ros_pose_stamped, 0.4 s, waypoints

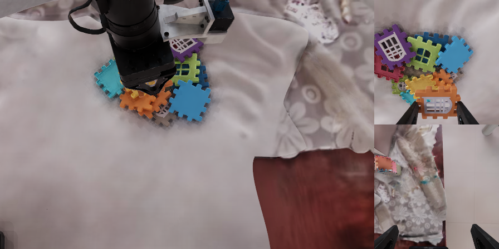R 270 -438 310, 45 2 -89, 1 -100 -2, 95. L 207 85 74, -7 2 -100, -98 -18 7, 50. Camera -118 13 711, 36 4 -93, -11 -99 -9
right_pose: {position: {x: 0.2702, y: -0.4382, z: 0.3097}, orientation: {x: -0.972, y: -0.004, z: -0.233, w: 0.011}}
right_gripper: {position: 0.0946}
left_pose: {position: {x: 0.2073, y: 0.0847, z: 0.0740}, orientation: {x: 0.767, y: -0.641, z: -0.033, w: 0.016}}
left_gripper: {position: 0.0500}

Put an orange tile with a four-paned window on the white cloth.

right_pose: {position: {x: 0.2702, y: -0.4382, z: 0.3098}, orientation: {x: -0.972, y: -0.004, z: -0.233, w: 0.011}}
left_pose: {position: {x: 0.1182, y: 0.0469, z: 0.0593}, orientation: {x: 0.825, y: -0.565, z: -0.012, w: 0.001}}
left_gripper: {position: 0.0396}
